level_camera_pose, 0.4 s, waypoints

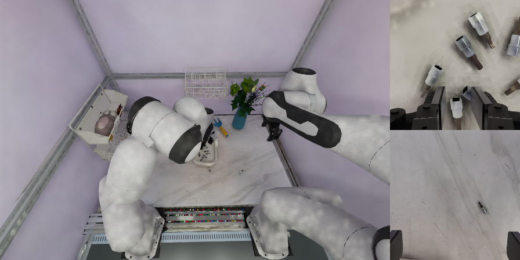R 356 574 455, 0 100 1, 0 1 -100, 85. L 54 861 562, -3 100 -2, -56 -4 -83, 24. Camera 893, 0 77 63, 100 0 0
R589644364500600501500501400085 L513715391497600498444496417024

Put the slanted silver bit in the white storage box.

L517698374495600503429498430042
